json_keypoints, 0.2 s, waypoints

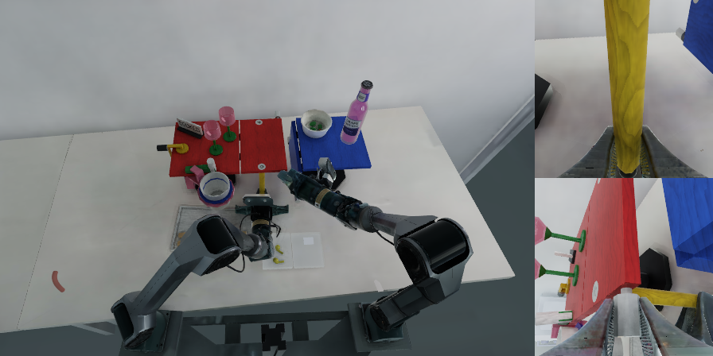R 358 -67 175, 70 65 -30, 1 -43 -90, 18. L 388 -4 36, 97 -5 -25, -5 -100 0, 17. Camera -123 11 916, 54 -3 -84, -4 -100 1
{"right": {"points": [273.6, -145.1, 211.2, 357.4, -59.1, 192.1, 357.7, -75.6, 157.5]}, "left": {"points": [271.8, 1.5, 66.5, 386.9, -22.8, 36.3, 388.7, 13.9, 36.1]}}

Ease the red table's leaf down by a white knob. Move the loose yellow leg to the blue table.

{"right": {"points": [273.9, -143.2, 232.5, 357.0, -60.0, 206.2, 357.2, -68.4, 188.1]}, "left": {"points": [271.9, 1.5, 66.6, 387.4, -14.4, 36.4, 388.3, 5.5, 36.3]}}
